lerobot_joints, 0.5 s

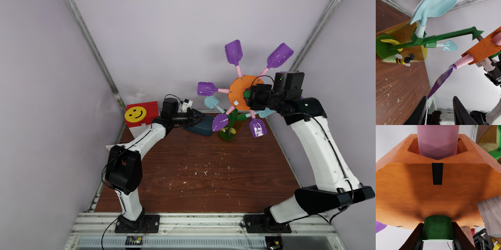R joints 11 93 115 -48 -4 100, 448 -205 421, 86 24 -45, -49 10 -87, 32. L joints -21 109 89 0 55 -61, 434 -10 282, 20 -96 -19, -16 -22 96, 36. Camera -49 63 800, 64 1 -77, 0 -100 -1
{"right_j1.pos": 10.8, "right_j2.pos": 92.9, "right_j3.pos": 115.3, "right_j4.pos": -48.0, "right_j5.pos": -4.4, "right_j6.pos": 100.4, "right_grip.pos": 34, "left_j1.pos": -20.7, "left_j2.pos": 108.7, "left_j3.pos": 89.1, "left_j4.pos": 0.0, "left_j5.pos": 55.2, "left_j6.pos": -61.3, "left_grip.pos": 39}

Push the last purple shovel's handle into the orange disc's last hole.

{"right_j1.pos": 10.3, "right_j2.pos": 95.6, "right_j3.pos": 116.2, "right_j4.pos": -46.7, "right_j5.pos": -4.4, "right_j6.pos": 100.5, "right_grip.pos": 0, "left_j1.pos": -20.7, "left_j2.pos": 108.7, "left_j3.pos": 89.1, "left_j4.pos": 0.0, "left_j5.pos": 55.2, "left_j6.pos": -61.3, "left_grip.pos": 40}
